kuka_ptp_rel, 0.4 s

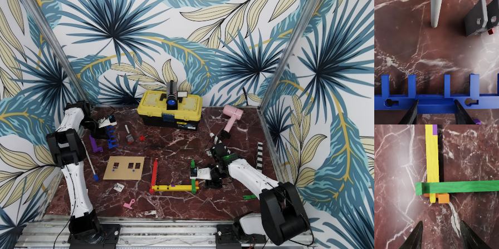R joints 21 78 43 -44 -22 -67, 203 -161 65, 0 41 -91, 100 -1 0, 45. L joints 16 144 129 -74 22 81, 484 380 43, 10 -36 -93, -91 -40 6, 43. Camera -109 -63 898, 62 -1 -79, 0 -100 2

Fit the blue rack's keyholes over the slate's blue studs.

R: GRIP(45.6)
L: PTP_REL {A1 -4.18, A2 -11.86, A3 -19.09, A4 9.78, A5 -4.10, A6 -13.13}
L: GRIP(31.2)
